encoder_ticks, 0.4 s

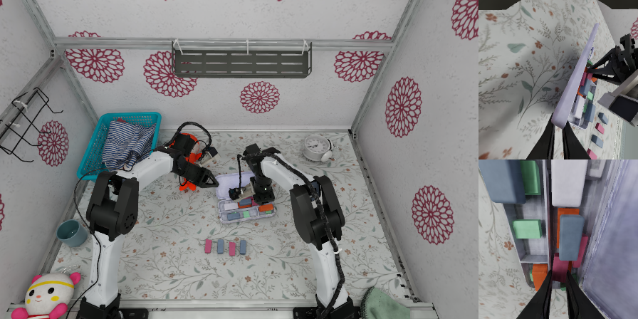R joints 24 125 98 -63 -1 -76, 377 -134 31, 1 -1 -100, 98 18 1, 20. L joints -19 131 101 -41 44 12, 431 32 62, 1 -72 -69, -64 -54 55, 11. Camera -111 -50 875, 63 -1 -78, -1 -100 0
2323,3475,3160,1330,2035,1184,20,1831,3539,3195,1583,2544,2185,11

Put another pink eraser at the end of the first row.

2331,3433,3225,1240,2034,1252,8,1831,3539,3195,1583,2544,2185,6
